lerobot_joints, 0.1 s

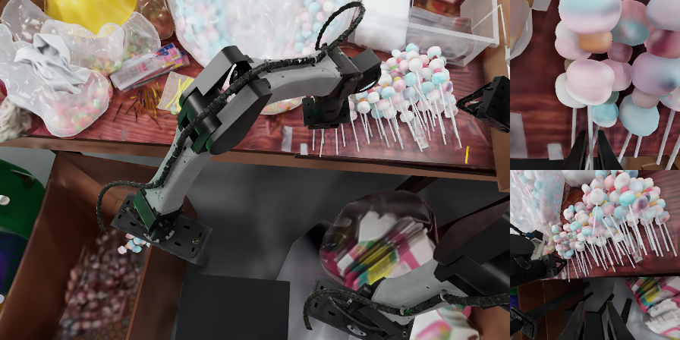R joints -15 104 105 -77 -32 -16, 391 -244 241, 34 46 -82, 16 -89 -43, 22. L joints -34 126 96 -55 -1 -59, 366 -13 32, 9 -4 -100, 42 -90 7, 13. Camera -65 -25 814, 32 14 -94, 40 -92 0
{"right_j1.pos": -15.4, "right_j2.pos": 103.9, "right_j3.pos": 105.4, "right_j4.pos": -77.3, "right_j5.pos": -32.2, "right_j6.pos": -15.5, "right_grip.pos": 23, "left_j1.pos": -34.0, "left_j2.pos": 125.6, "left_j3.pos": 95.9, "left_j4.pos": -54.6, "left_j5.pos": -1.4, "left_j6.pos": -59.3, "left_grip.pos": 14}

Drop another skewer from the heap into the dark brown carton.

{"right_j1.pos": -15.4, "right_j2.pos": 103.9, "right_j3.pos": 105.4, "right_j4.pos": -77.3, "right_j5.pos": -32.2, "right_j6.pos": -15.5, "right_grip.pos": 23, "left_j1.pos": -34.0, "left_j2.pos": 125.5, "left_j3.pos": 96.2, "left_j4.pos": -55.1, "left_j5.pos": -1.4, "left_j6.pos": -59.7, "left_grip.pos": 1}
